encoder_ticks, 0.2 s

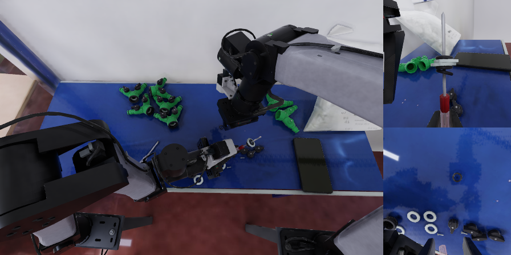R joints 35 109 90 -68 -8 12, 287 -79 97, -6 14 -99, 38 -91 -15, 30. L joints -59 117 31 80 8 8, 219 -90 80, 38 -92 -12, -92 -37 -13, 10. Camera 58 0 549, 43 6 -90, 7 -100 -4
2441,3289,3070,1273,1958,2181,30,1382,3383,2402,2958,2144,2139,10

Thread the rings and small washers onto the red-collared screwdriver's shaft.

2460,3370,3113,1307,2032,2207,30,1384,3384,2402,2956,2147,2137,0
